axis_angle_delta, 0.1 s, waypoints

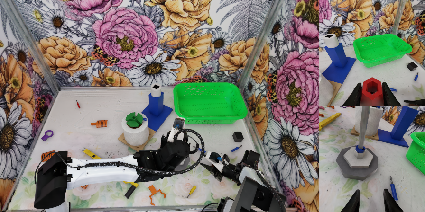R 220 -258 75, 57 73 -36, 82 -52 24, 36. L 260 -142 247, 89 -36 -27, -37 -93 3, 31. Camera -145 -50 876, 65 -1 -76, -2 -100 0

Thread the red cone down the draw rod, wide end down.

right position: 0.0 -0.1 -0.1; rotation: 0.56 0.79 0.24 0.2; gripper: 3.7
left position: 0.0 0.0 -0.1; rotation: 0.68 0.48 -0.56 0.3; gripper: 0.0
